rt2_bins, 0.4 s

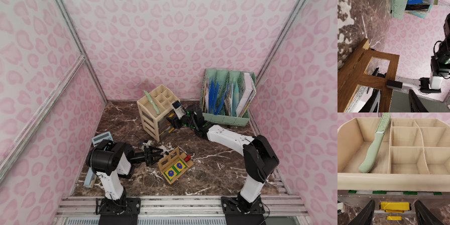R 417 41 217, 63 68 -38, 74 -67 1, 63. L 234 106 109, 20 -98 -6, 29 0 96, 44. Camera -117 55 887, 64 1 -77, 0 -100 -1

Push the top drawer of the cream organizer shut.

0 125 123 129 128 128 128 85 128 128 128 128 128 128 137
